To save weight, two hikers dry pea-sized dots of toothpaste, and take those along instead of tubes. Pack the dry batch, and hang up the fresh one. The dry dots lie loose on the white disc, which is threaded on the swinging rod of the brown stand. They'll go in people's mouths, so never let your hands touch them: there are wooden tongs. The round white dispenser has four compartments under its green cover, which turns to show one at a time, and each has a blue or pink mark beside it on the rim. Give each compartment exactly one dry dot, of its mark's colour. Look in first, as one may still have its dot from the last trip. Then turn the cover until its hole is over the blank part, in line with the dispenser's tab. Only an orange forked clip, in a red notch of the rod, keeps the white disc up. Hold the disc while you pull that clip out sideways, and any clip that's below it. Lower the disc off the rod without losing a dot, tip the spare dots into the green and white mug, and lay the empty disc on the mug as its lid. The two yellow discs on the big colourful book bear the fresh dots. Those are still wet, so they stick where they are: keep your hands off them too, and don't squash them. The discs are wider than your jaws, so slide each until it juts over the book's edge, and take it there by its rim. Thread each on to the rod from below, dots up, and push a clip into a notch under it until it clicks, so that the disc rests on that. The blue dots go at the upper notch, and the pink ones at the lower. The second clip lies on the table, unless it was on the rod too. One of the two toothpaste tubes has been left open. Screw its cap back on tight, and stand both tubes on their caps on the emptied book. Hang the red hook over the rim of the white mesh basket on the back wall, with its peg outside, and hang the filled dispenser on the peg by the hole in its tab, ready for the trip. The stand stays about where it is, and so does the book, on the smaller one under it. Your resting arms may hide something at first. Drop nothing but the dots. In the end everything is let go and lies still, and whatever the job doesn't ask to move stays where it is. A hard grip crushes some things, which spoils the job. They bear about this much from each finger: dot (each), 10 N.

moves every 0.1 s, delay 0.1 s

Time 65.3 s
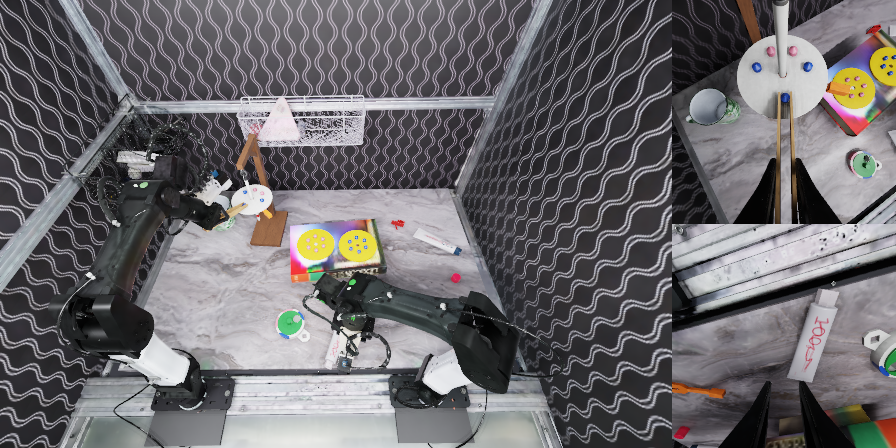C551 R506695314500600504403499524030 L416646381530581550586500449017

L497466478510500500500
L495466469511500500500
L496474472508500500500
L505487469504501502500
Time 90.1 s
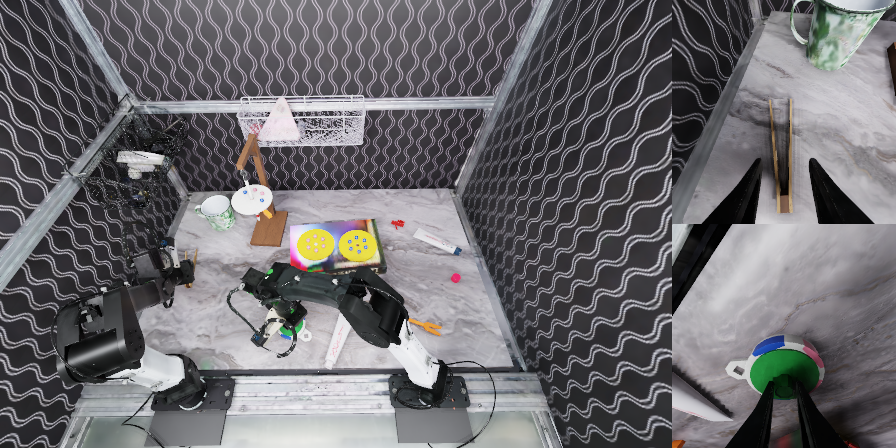C551 R461705326502600503423499564023 L370696370484566573598500521045

R500499500500500500492
R500499500500500500492
R500499500500500500494
R500499500500500500495
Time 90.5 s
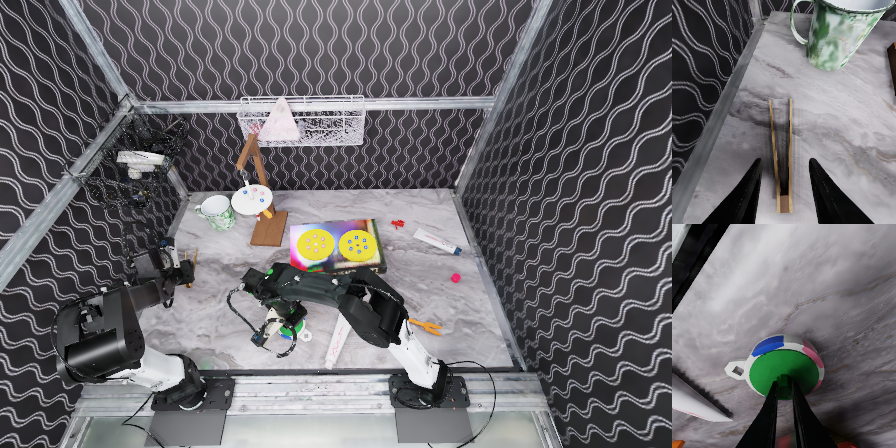C551 R461705326502600503423499564015 L370696370484566573598500521045

R500499500500500500495
R500491500500500500506
R500483499
R500483500
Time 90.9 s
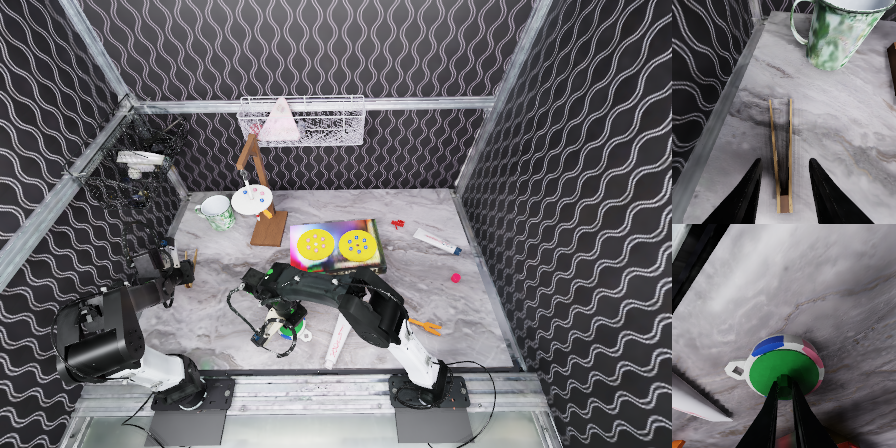C551 R462704326502600503423500564015 L370696370484566573598500521045

R499486500
R501491499500512500500
R501492499499523501500
R500493500500533501500
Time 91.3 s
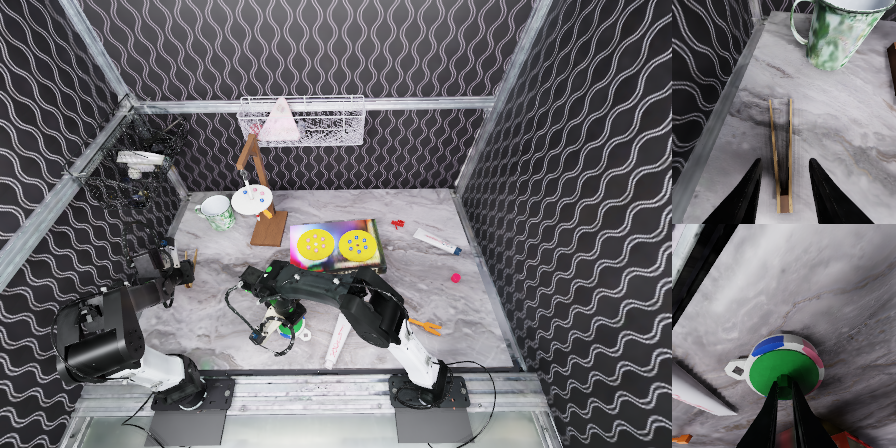C551 R461702326503600503427500568015 L370696370484566573598500521045

R499493500500537501500
R499493499500540501500
R499493500500541501500
R499493500500542502500
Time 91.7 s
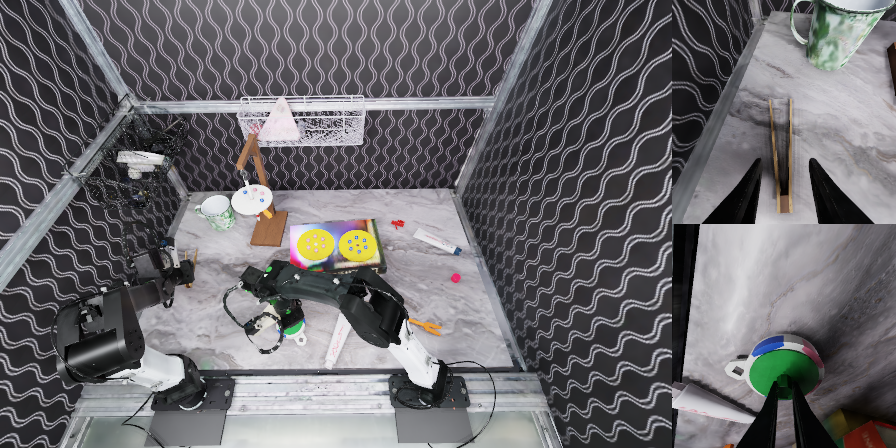C551 R462702326504600502454500589015 L370696370484566573598500521045

R499493500500542502500
R498493500500542502500
R498493500500543502500
R499493499500543502500
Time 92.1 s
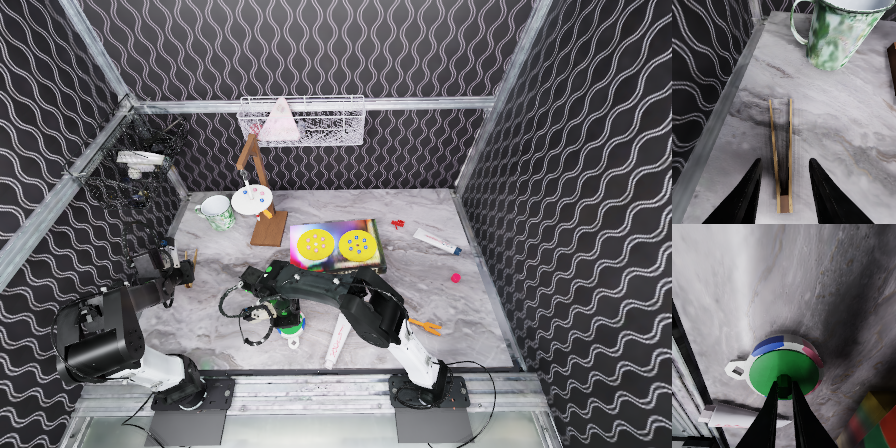C551 R462702326505600501492500600015 L370696370484566573598500521045

R499493499500543502500
R499496499500531502500
R499499500500519502500
R499501500500510502500
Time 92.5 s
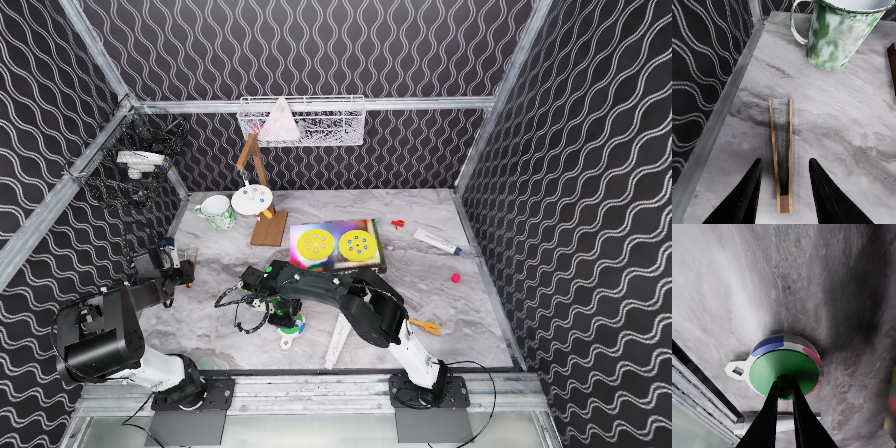C551 R462702325505600499528499596015 L370696370484566573598500521045

R498504500500505502500
R497505500501502502500
R497506500
R497505500
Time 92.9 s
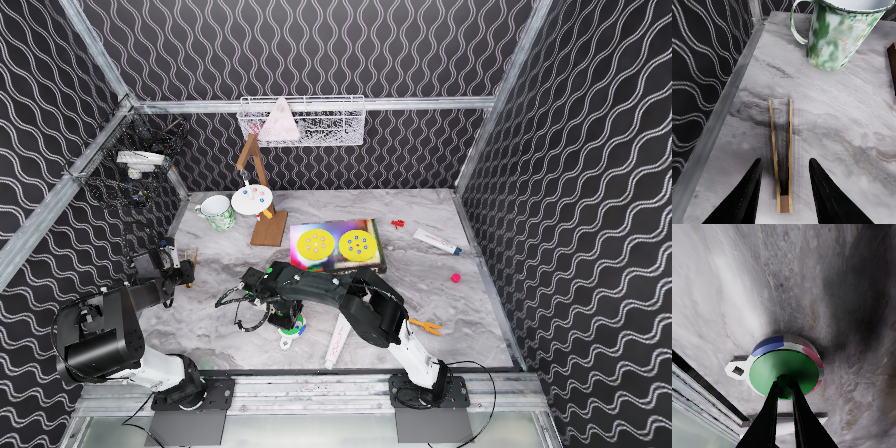C551 R463704325505600499533499594015 L370696370484566573598500521045

R497503500
R497501501
R498501501
R498501501
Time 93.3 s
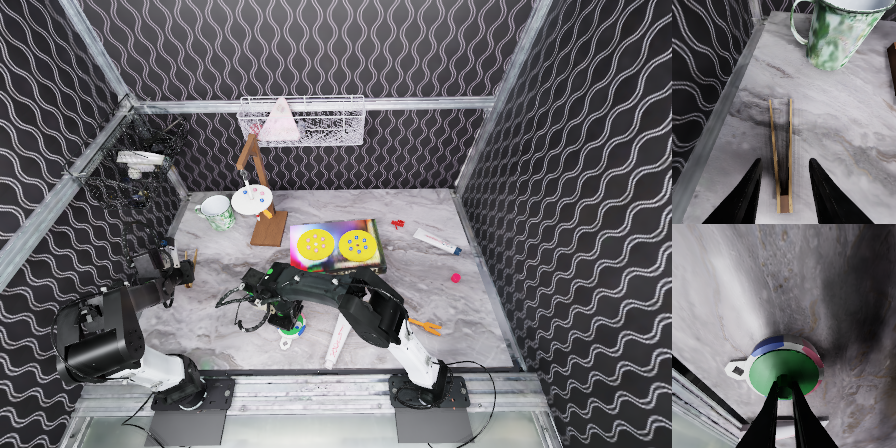C551 R462704325505600499534499594015 L370696370484566573598500521045

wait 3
R500502500
R500504500
R500504500
R500504500
R500504500500517500500
R500504500499533501500
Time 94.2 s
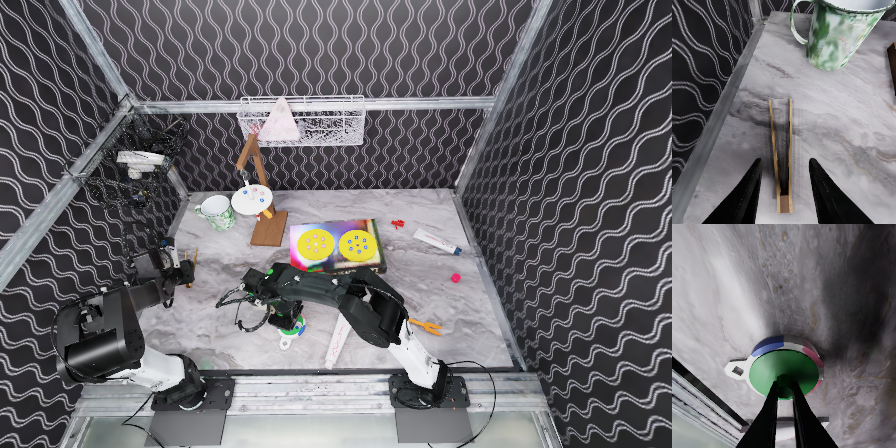C551 R462705325505600499535499594015 L370696370484566573598500521045

R500504500499547501500
R500504500499553500500
R500504499499557500500
R501504498499558500500
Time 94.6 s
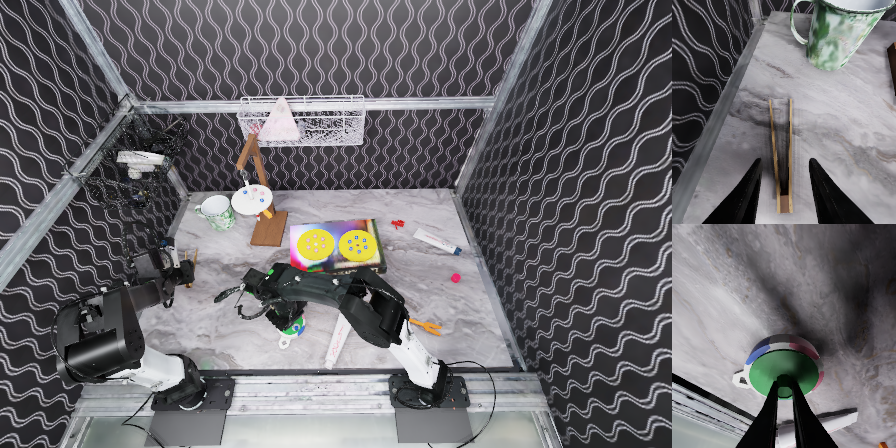C551 R462705325503600498569499572015 L370696370484566573598500521045

R501504498499559500500
R501504499499560500500
R502504499498560500500
R502504499498560500500
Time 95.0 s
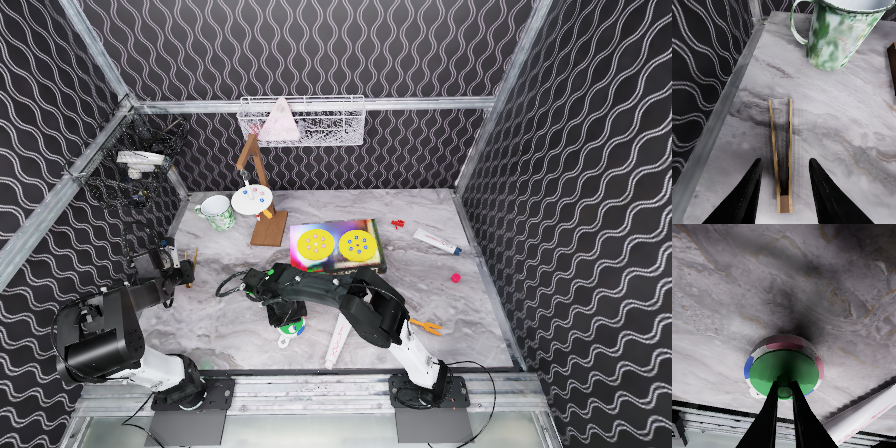C551 R462705325501600497599500516015 L370696370484566573598500521045

R502504498498544499500
R502504497498527499500
R502504497498514499516
R502504498499507499516
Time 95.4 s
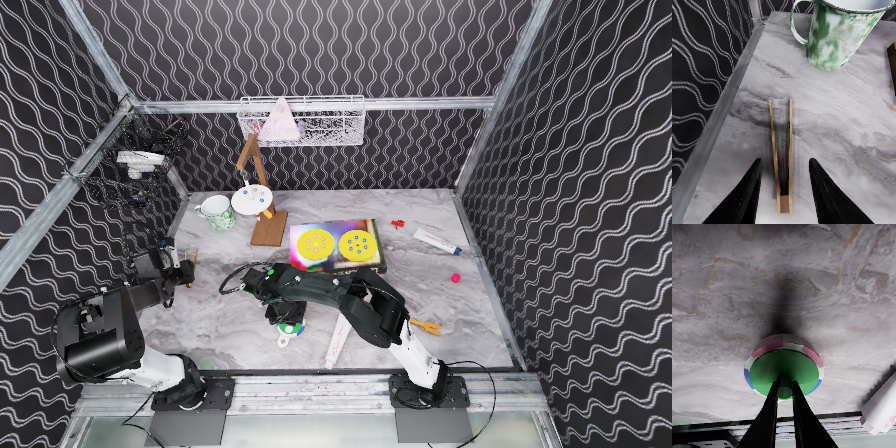C551 R461705325499600497599500483018 L370696370484566573598500521045

R502503498499504499510
R501501499
hold
hold
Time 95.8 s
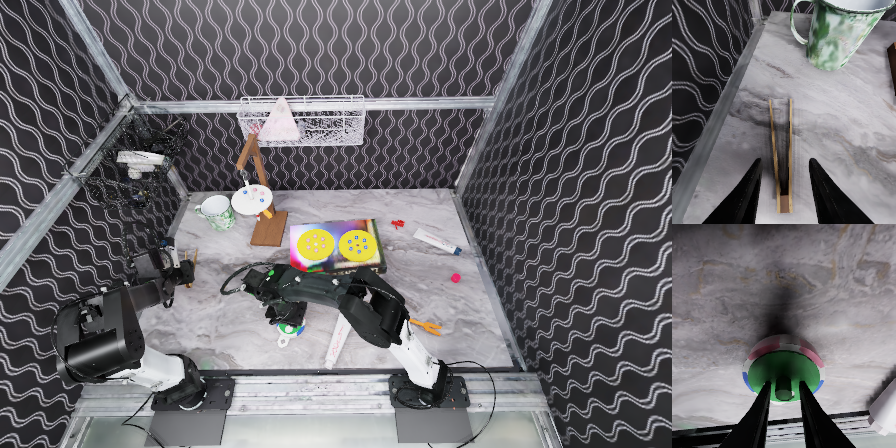C551 R461706325499600496597500478030 L370696370484566573598500521045

R501487494504499498500
R500473489508499497500
R498465482516499495500
R495459478522499495500
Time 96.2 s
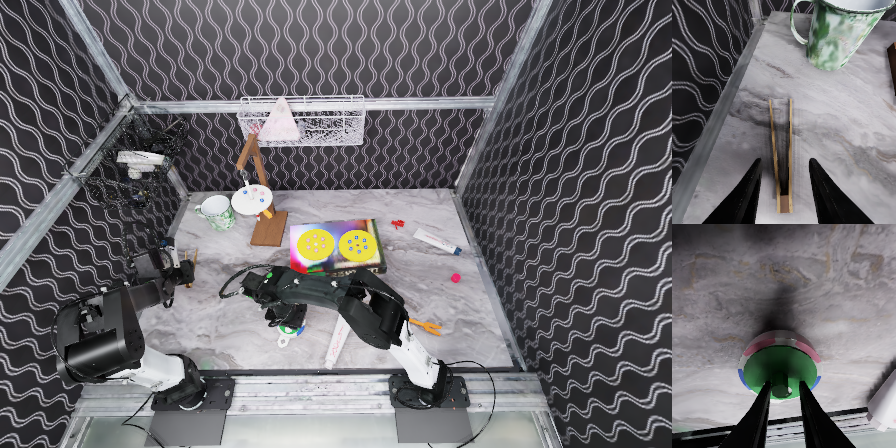C551 R461705321503600499598497478030 L370696370484566573598500521045

R496462487519500498500
R500468499514501500500
R502474509510502502500
R503477513508503502500
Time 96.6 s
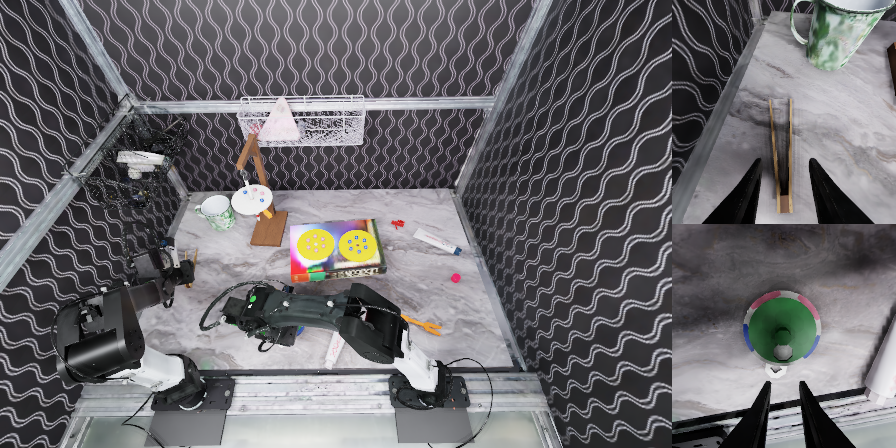C551 R459701314507599510598495481030 L370696370484566573598500521045

R502478511506502503500
R501478510505501503500
R500480508504500503500
R499486505503500502500
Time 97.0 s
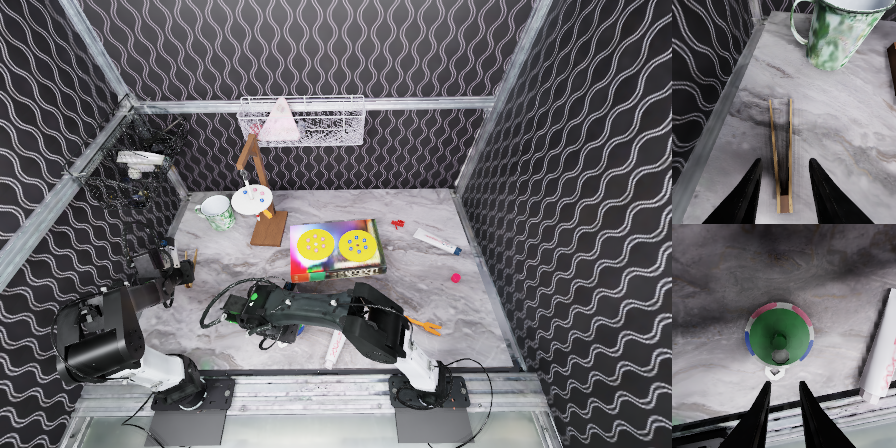C551 R460697316506599514598497479030 L370696370484566573598500521045

R500495502
hold
R500504499
R499504499
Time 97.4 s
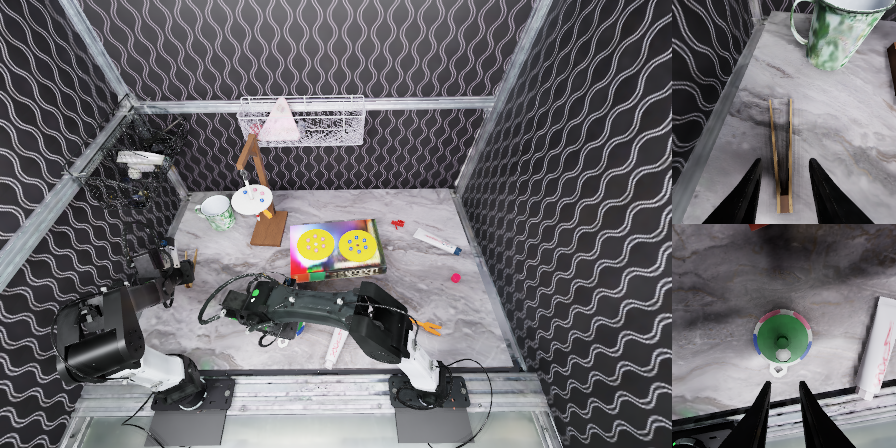C551 R460694317505599516598499478030 L370696370484566573598500521045

R499503499
R499503499
R500503499
R499503499
R500503499
R499503499
R500503499
R500504502498493499510
R500505505496486499510
R500506507494480499505
R500507508493476499500
R500508507492474499500
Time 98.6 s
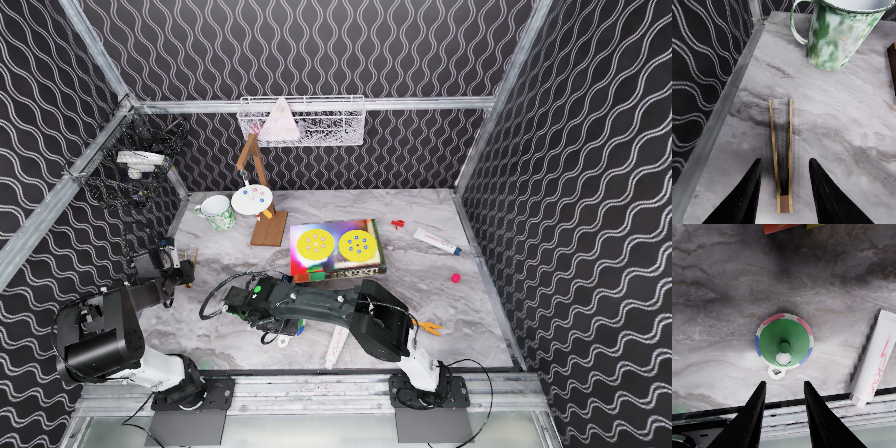C551 R460694319504599515599497490040 L370696370484566573598500521045

R499508505492473499500
R500509504491473498500
R500510503491472499500
R499510503491472499500
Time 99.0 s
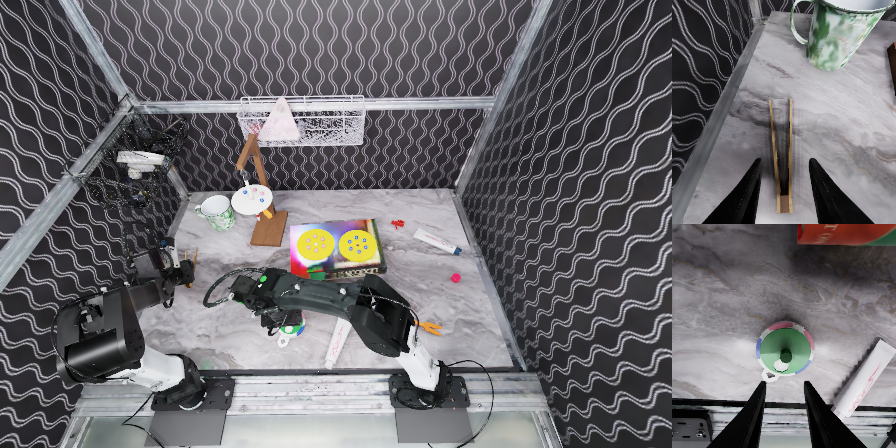C551 R461695323503599510599496513040 L370696370484566573598500521045

R498509504491472499500
R497509504491472500500
R498507504491472500500
R499509502492475500500
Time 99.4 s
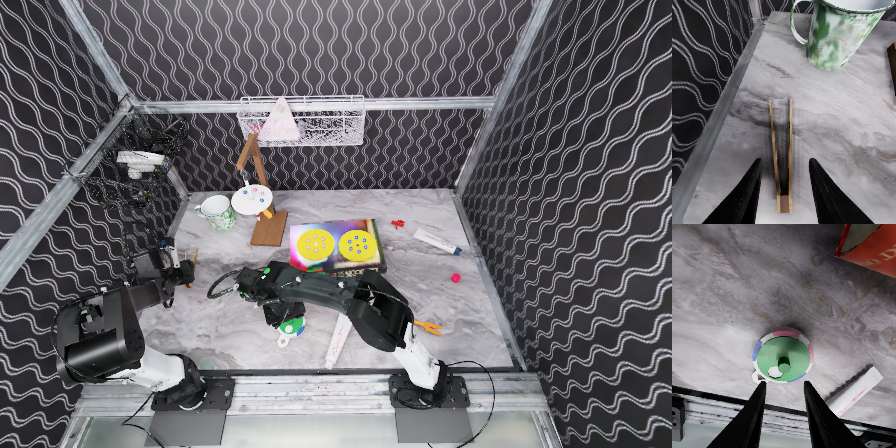C551 R462697325503600504592496538040 L370696370484566573598500521045

R499511500492478500500
R498514498494485501500
R498515497495490501500
R497514497496495502500
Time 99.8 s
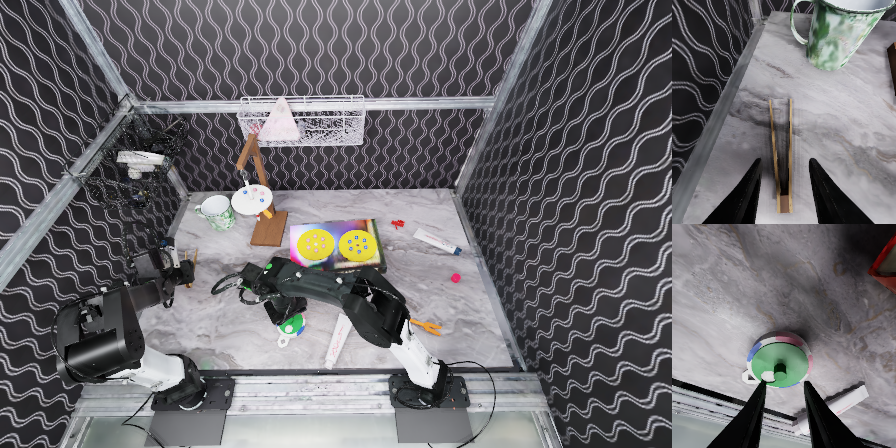C551 R462700327504600500584497555040 L370696370484566573598500521045

R498516497496497501500
R499517497496498501500
R499515497497499501500
R500512497497499501500
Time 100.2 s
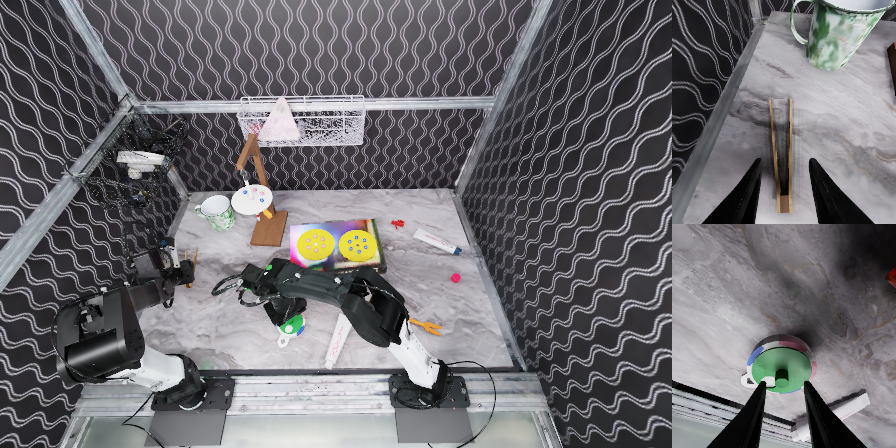C551 R462702327503600500582497557040 L370696370484566573598500521045

R499509497497499501500
R499508497497499501500
R499508497497500501495
R500508497497500501495
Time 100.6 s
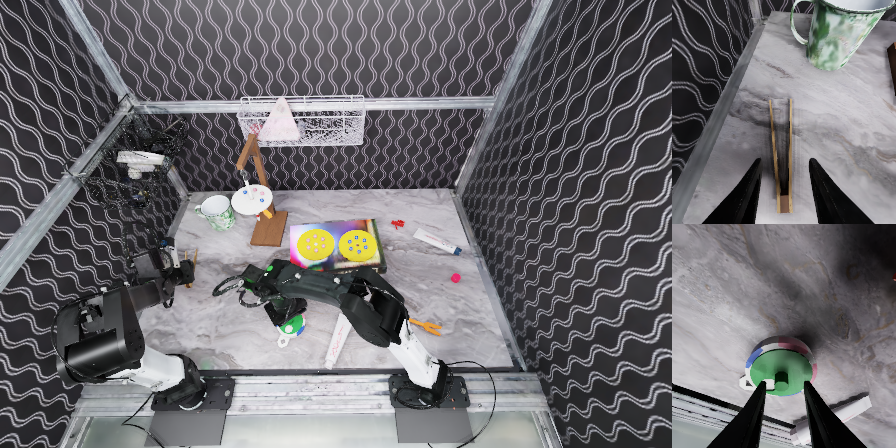C551 R462702327503600500582497557039 L370696370484566573598500521045

R500507497497500500494
R500505498498500500494
R499502499499500500494
R499500500500500500494
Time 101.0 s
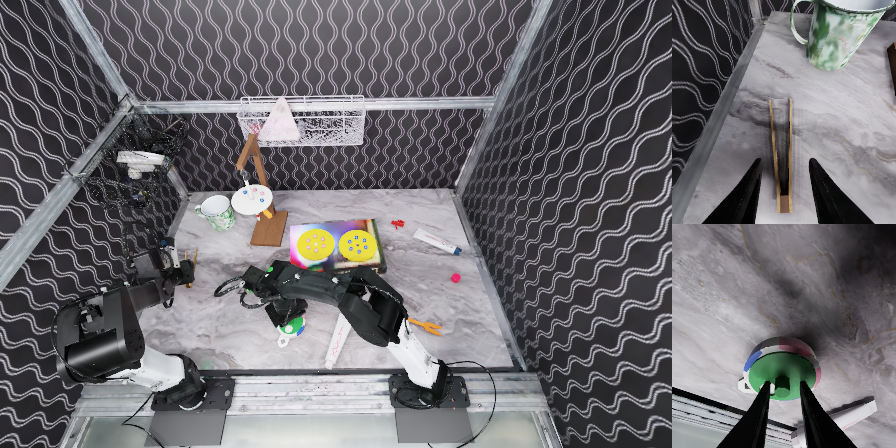C551 R462704326503600498582499557030 L370696370484566573598500521045

R500499500500500500494
R500499500500500500494
R500499500500500500494
R500499500500500500494
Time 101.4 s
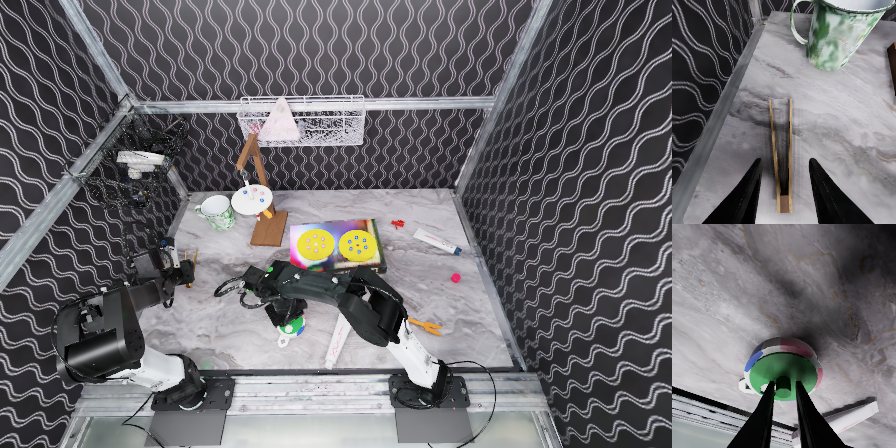C551 R462705326503600497582499557022 L370696370484566573598500521045

R500499500500500500494
R500499500500500500494
R500499500500500500494
R500499500500500500495
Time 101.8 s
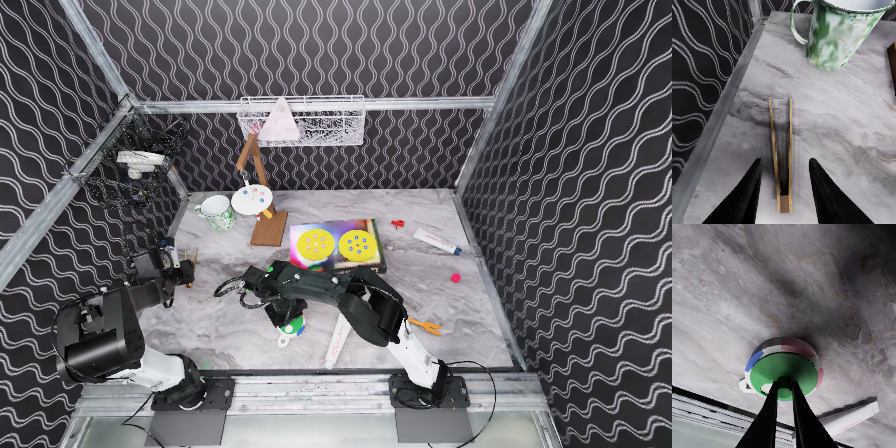C551 R462705326503600497582499557015 L370696370484566573598500521045

R500499500500500500495
R500499500500500500507
R500502501
R500505500
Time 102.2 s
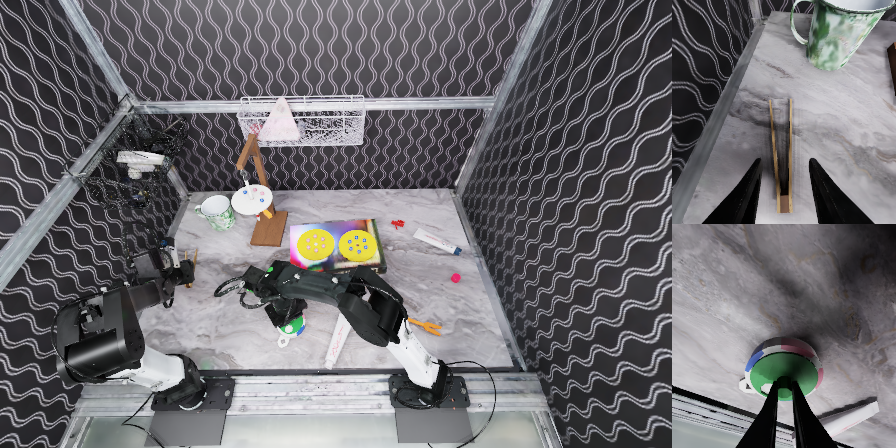C551 R462705326503600497582499557015 L370696370484566573598500521045

R500505500
R500505501
R500505500500506500500
R500505500500511500500
R500505500500516500500
R500505500500520500500
R500505500500516500500
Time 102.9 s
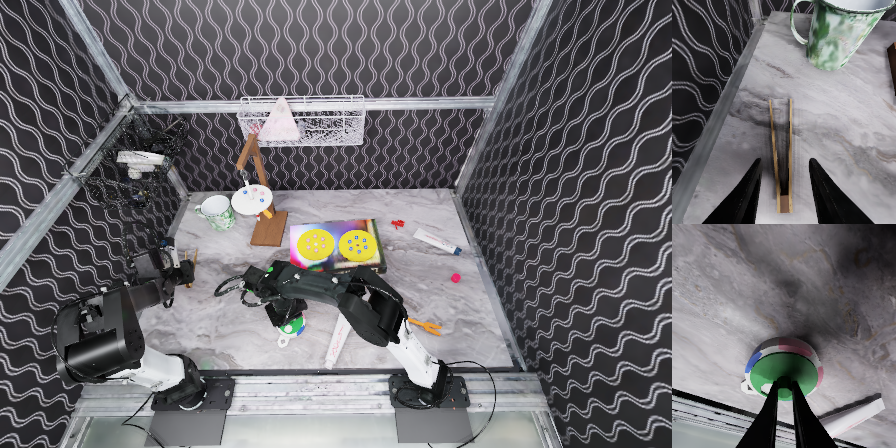C551 R462705326503600497586499551015 L370696370484566573598500521045

R500505500500511500500
R500505500500507500500
R500505500500504500500
R500505500500503500500
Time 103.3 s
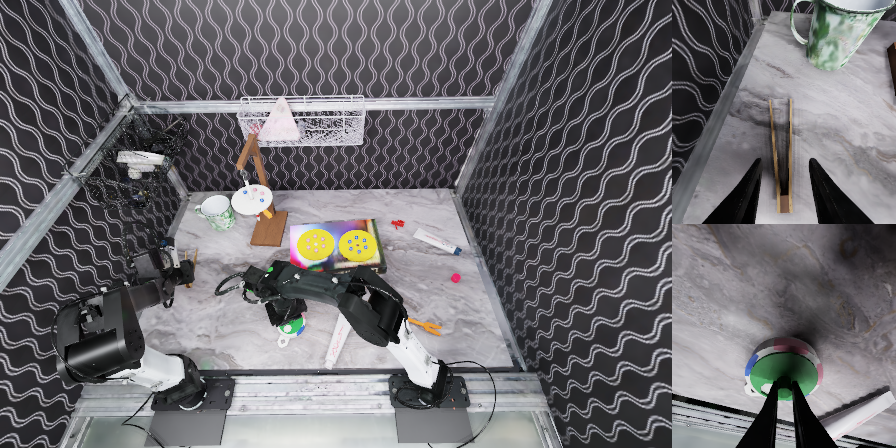C551 R462705326502600497590499543015 L370696370484566573598500521045

R500505500
R501505499
R501505499
R501505499
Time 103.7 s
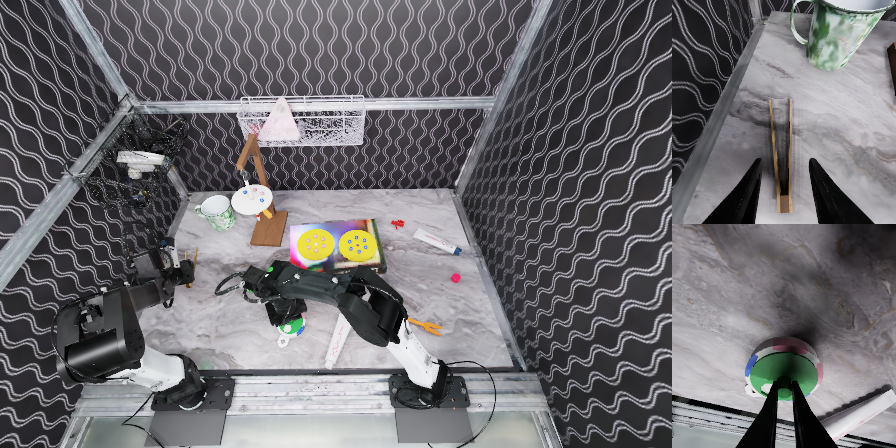C551 R462705326502600496591499541015 L370696370484566573598500521045

R501505499
R501505499
R501505499
R501505499
R501505499
R501505499
R501505499500500500515
R501505499500500500515
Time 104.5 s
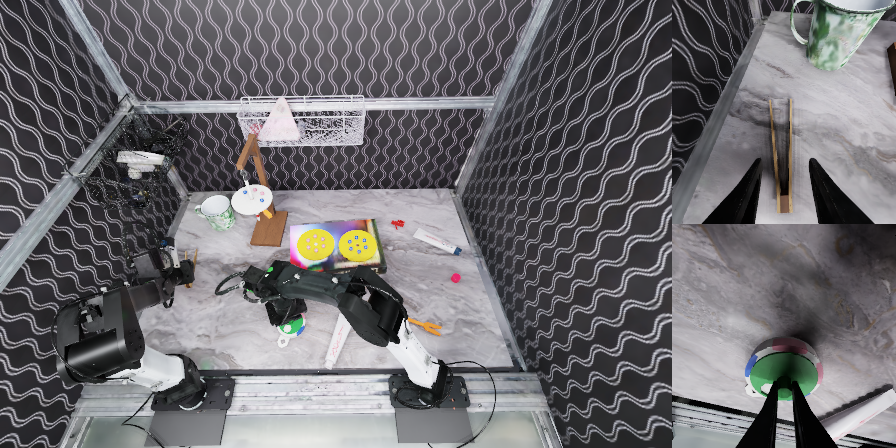C551 R461705326502600497592499540018 L370696370484566573598500521045

R500502500500500500510
hold
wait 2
R509483503501500499495
R518466505503500500495
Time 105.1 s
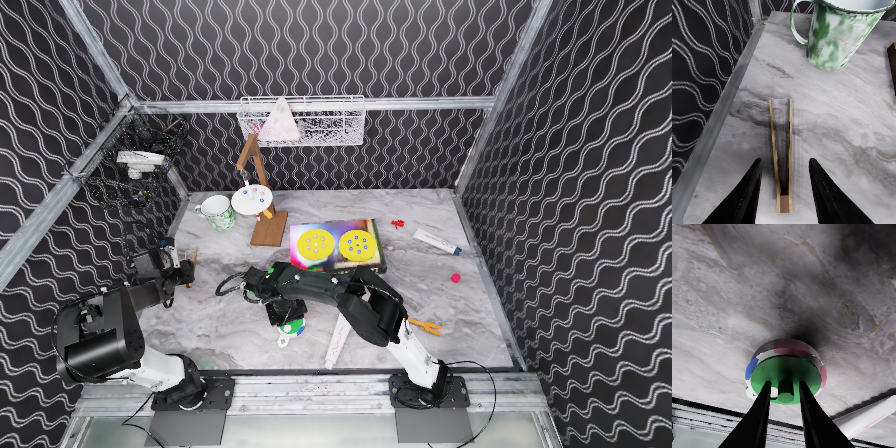C551 R461706326501600496592500540029 L370696370484566573598500521045

R531463509505500501500
R540461513507500502500
R545463516509500503500
R531471516509499503500
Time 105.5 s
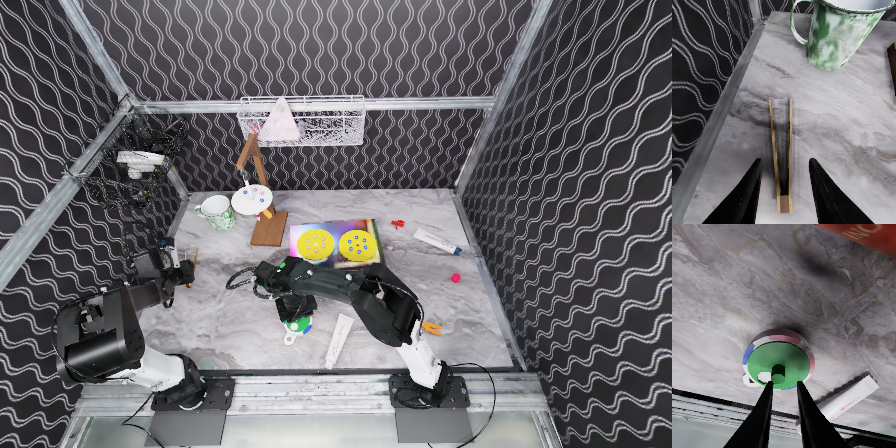C551 R471700328502600497593499537026 L370696370484566573598500521045

R529477516510498504500
R530480516511497504500
R538480517512497504500
R527477518511498504500
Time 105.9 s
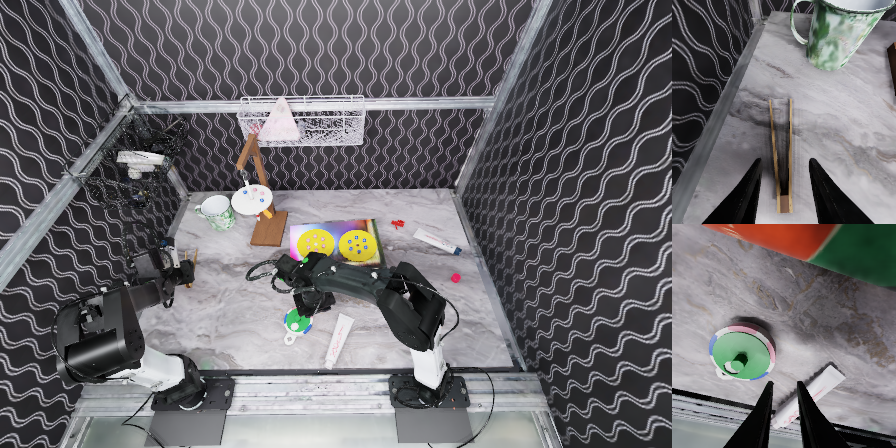C551 R483698330501600501593498536026 L370696370484566573598500521045

R525478519512498505500
R528481519512497505500
R538483518512498504500
R529482518512498504500
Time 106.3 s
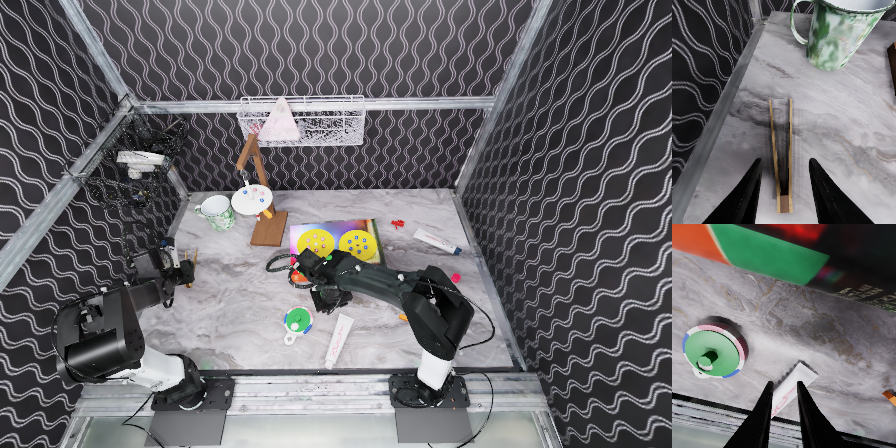C551 R494696334499600507594499534026 L370696370484566573598500521045

R526481519513497504500
R528484519513497504500
R537485519513497503500
R529484518512498503500
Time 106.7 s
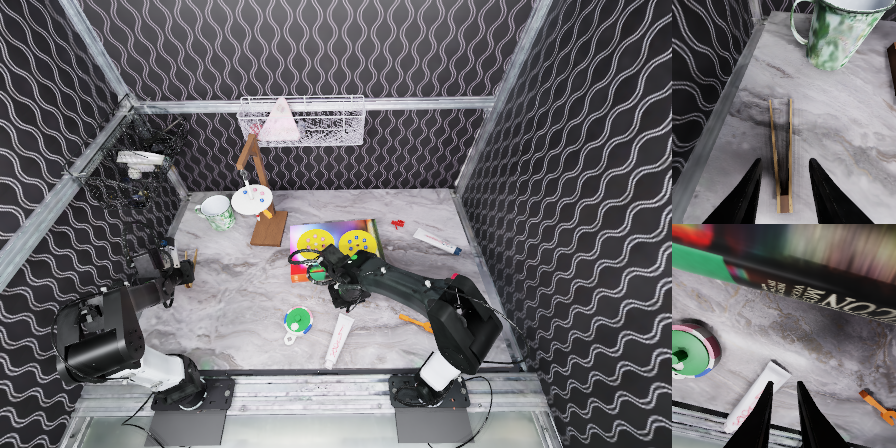C551 R507695338496599515595499532026 L370696370484566573598500521045

R527483519513497503500
R529485519514497503500
R537486520514498503500
R527485517513497502500
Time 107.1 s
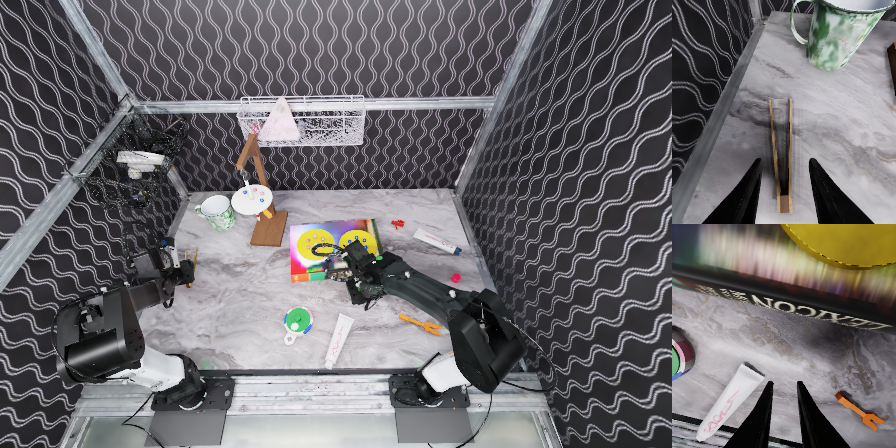C551 R516694341494598521595499530026 L370696370484566573598500521045

R524484519514496503500
R526486520514496503500
R535487522515497503500
R525485519513497503500
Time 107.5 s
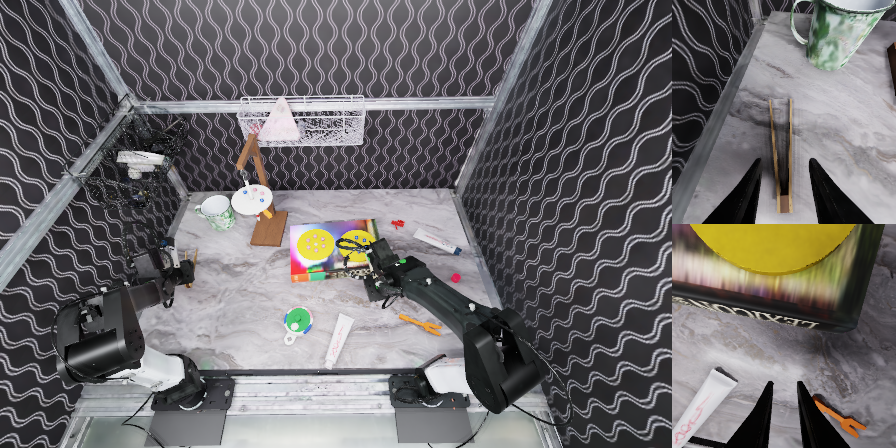C551 R530694346494595531597497526026 L370696370484566573598500521045

R521485522514495503500
R522485525515495503500
R530486527517496504500
R521484523515496503500
